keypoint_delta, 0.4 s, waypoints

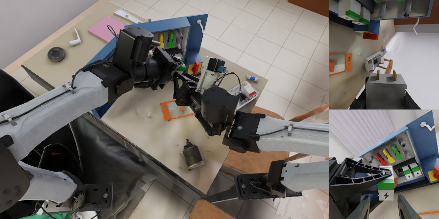R 60 458 350, -40 15 91, 81 51 27, 42. L 44 464 386, 71 51 50, 43 -86 26, 45. Camera 693, 2 88 47, 100 -2 0

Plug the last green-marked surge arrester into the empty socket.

R493504521499498500507501502 L500500500494513496506488504
